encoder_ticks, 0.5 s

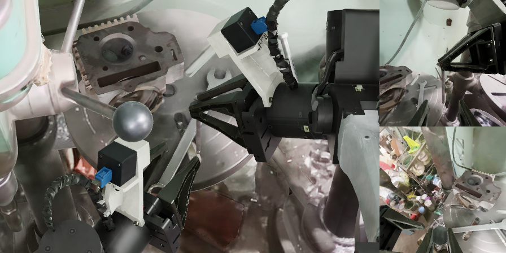R joints -3 89 62 -27 -61 -36, 358 -108 646, 32 86 -40, 86 -44 -25, 19. L joints -52 104 29 77 -18 -9, 311 -76 610, 83 -56 2, -55 -82 16, 39. Camera -115 -89 1386, 52 0 -86, -2 -100 -1
2013,3066,2748,1736,1358,1642,19,1454,3236,2376,2920,1840,1944,39

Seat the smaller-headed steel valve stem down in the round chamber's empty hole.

2108,3150,2872,1785,1515,1573,0,1453,3235,2371,2935,1835,1944,40
